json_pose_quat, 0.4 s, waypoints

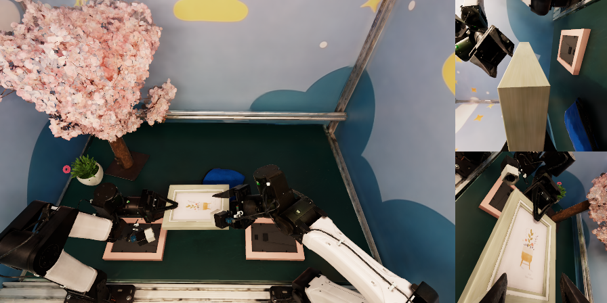R 192 -53 237, 24 84 -49, 73 17 66, 56. L 220 91 174, 0 -100 0, -2 0 -100, 19. Camera -130 -75 868, 64 0 -77, 1 -100 0
{"right": {"position": [0.192, -0.053, 0.237], "rotation": [0.110, -0.412, -0.758, -0.493], "gripper": 0.056}, "left": {"position": [0.220, 0.091, 0.174], "rotation": [0.007, 0.007, -0.708, 0.706], "gripper": 0.019}}

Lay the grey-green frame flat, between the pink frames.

{"right": {"position": [0.162, 0.004, 0.227], "rotation": [0.205, -0.630, -0.689, -0.295], "gripper": 0.055}, "left": {"position": [0.220, 0.091, 0.175], "gripper": 0.000}}
